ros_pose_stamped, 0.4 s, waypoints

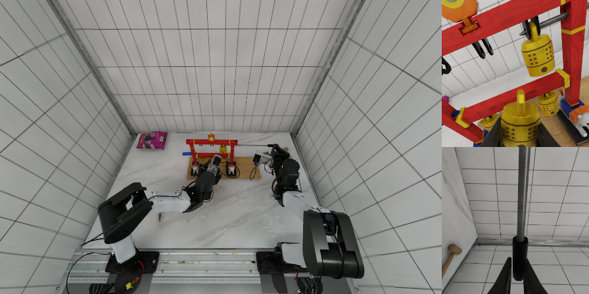R 429 -318 225, 100 -3 0, 1 1 100, 13. L 389 -17 152, 97 -15 -17, -20 -92 -32, 36. Camera -47 -62 794, 64 1 -77, 0 -100 -1
right_pose: {position: {x: 0.4291, y: -0.3177, z: 0.2250}, orientation: {x: 0.508, y: 0.495, z: 0.489, w: 0.509}}
right_gripper: {position: 0.0129}
left_pose: {position: {x: 0.3888, y: -0.0169, z: 0.1517}, orientation: {x: -0.743, y: 0.185, z: -0.641, w: 0.059}}
left_gripper: {position: 0.0358}

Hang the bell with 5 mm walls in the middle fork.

right_pose: {position: {x: 0.4292, y: -0.3177, z: 0.2249}, orientation: {x: 0.511, y: 0.490, z: 0.491, w: 0.507}}
right_gripper: {position: 0.0107}
left_pose: {position: {x: 0.4012, y: -0.0125, z: 0.1834}, orientation: {x: -0.705, y: 0.024, z: -0.709, w: -0.011}}
left_gripper: {position: 0.0219}
